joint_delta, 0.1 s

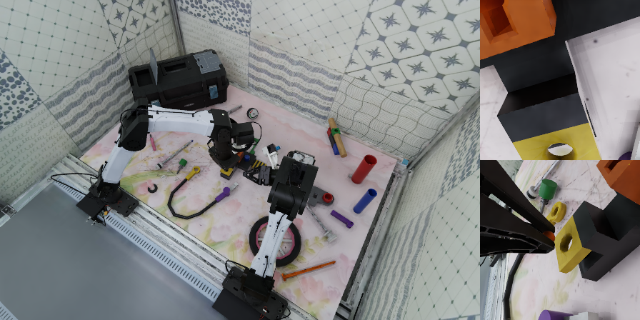R joints 9 130 84 -69 -72 -54, 320 -89 73, -29 92 -28, 52 -9 -85, 57. L joints -45 126 105 -70 -1 -29, 303 8 68, 0 0 -100, -27 -96 0, 10. Camera -131 -339 964, 46 30 -84, 54 -84 0

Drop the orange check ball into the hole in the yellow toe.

R500500500500500500501 L504501473532500499490
